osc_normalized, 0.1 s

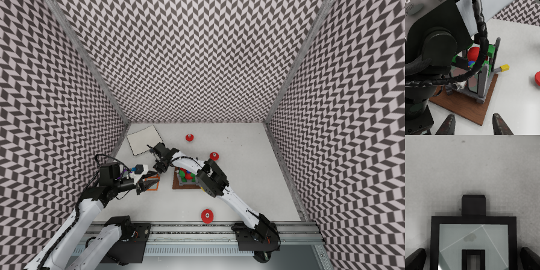R 363 212 16, 27 46 -85, 85 -52 -1, 92. L 202 172 184, 39 -86 -35, -91 -41 1, 35. Camera -45 -55 799, 63 1 -77, 0 -100 -1

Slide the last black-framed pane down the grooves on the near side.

[0.000, 0.000, 0.000, 0.000, 0.000, 0.000, -0.96, 0.000, 0.000, 0.000, 0.000, 0.000, 0.000, 0.22]
